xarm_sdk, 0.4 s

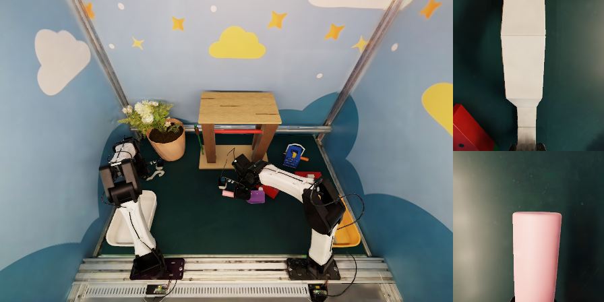R 289 -9 79, 1 33 -95, 99 -13 -3, 21. L 413 469 30, -1 0 -100, -92 -39 1, 12. Camera -105 57 884, 64 -2 -77, 0 -100 2
right.set_servo_cartesian([289.4, -9.0, 79.2, -178.0, -18.9, 81.8])
right.set_gripper_position(195)
left.set_servo_cartesian([413.4, 468.8, 29.7, 179.7, 0.2, -67.1])
left.set_gripper_position(114)

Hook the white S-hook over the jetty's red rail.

right.set_servo_cartesian([287.6, -62.5, 106.2, -180.3, -20.4, 70.7])
right.set_gripper_position(51)
left.set_servo_cartesian([404.0, 450.2, 76.4, 182.6, -3.1, -64.8])
left.set_gripper_position(0)
